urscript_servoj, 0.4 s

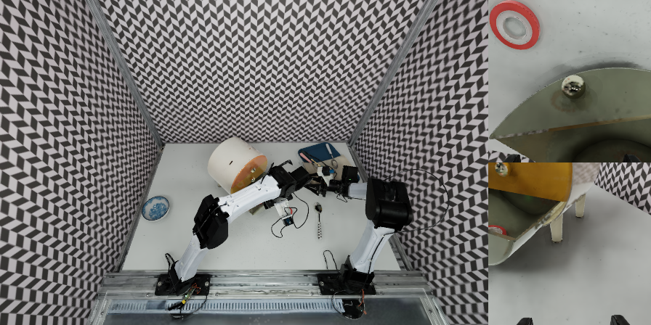R joints -12 114 55 11 -77 -49, 406 -223 90, 35 92 -19, 94 -35 2, 51. L joints -58 124 119 -76 -19 102, 288 -47 141, 34 4 -94, -35 93 -8, 63. Camera -115 65 882, 63 1 -78, 0 -100 -1
servoj([-0.2105, 1.9811, 0.9550, 0.1947, -1.3393, -0.8513]) # right
rq_move(110) # right
servoj([-1.0092, 2.1597, 2.0788, -1.3325, -0.3251, 1.7886]) # left
rq_move(77) # left

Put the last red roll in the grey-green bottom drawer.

rq_move(107) # right
servoj([-1.1458, 2.2968, 2.1758, -1.3053, -0.4302, 1.8440]) # left
rq_move(81) # left
